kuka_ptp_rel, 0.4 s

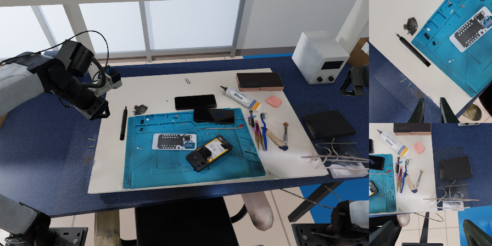R joints -12 77 98 -84 -7 -11, 275 -438 310, 45 2 -89, 2 -100 -2, 92. L joints -22 85 79 -60 5 20, 314 254 197, 33 -23 -92, -68 -73 -6, 22. Camera -157 19 710, 64 -1 -77, -1 -100 0

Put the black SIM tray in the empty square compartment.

L: PTP_REL {A1 -5.27, A2 7.87, A3 2.39, A4 3.75, A5 1.37, A6 5.48}
L: GRIP(21.0)
